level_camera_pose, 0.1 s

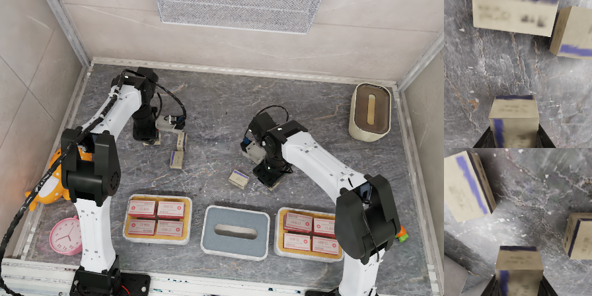R 157 851 332, 2 100 -2, 73 0 69, 35. L -203 860 470, 0 100 -1, 8 -1 -100, 36. Camera 917, 2 89 45, 100 -2 0
R539713333502600498573500569035 L449715368500600499508499400036

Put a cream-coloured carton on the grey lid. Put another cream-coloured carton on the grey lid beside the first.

R536699326501600500529499596020 L456701353500600501500501400020
